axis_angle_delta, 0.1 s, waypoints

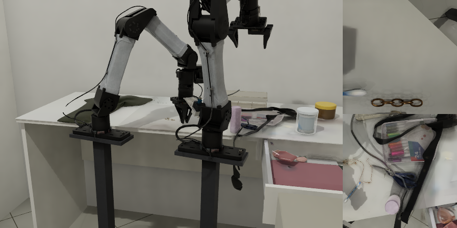R 279 -244 320, 49 1 -87, 0 -100 -1, 95. L 257 -11 23, -2 2 -100, -76 65 3, 16. Camera -960 -482 429, 88 38 -28, 40 -92 0

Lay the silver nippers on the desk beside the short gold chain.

right position: 0.0 0.0 0.0
left position: 0.2 1.9 6.1; rotation: -0.45 0.09 0.89 6.4; gripper: 1.6
